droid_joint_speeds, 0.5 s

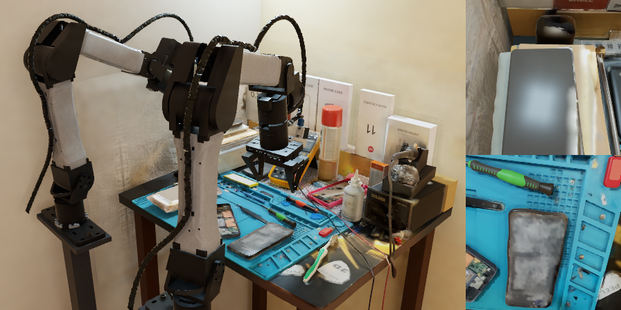R joints 20 94 81 -69 1 10, 305 -121 142, 13 3 -99, 17 -98 0, 84. L joints 10 86 61 -13 5 5, 434 289 183, 79 4 -62, 5 -100 -1, 86. Camera -397 -781 592, 61 70 -38, 75 -66 0

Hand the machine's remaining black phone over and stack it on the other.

[0.00, 0.00, 0.00, 0.00, 0.00, 0.00, 0.10, -0.01, 0.23, -0.02, 0.28, -0.01, 0.00, 0.08]
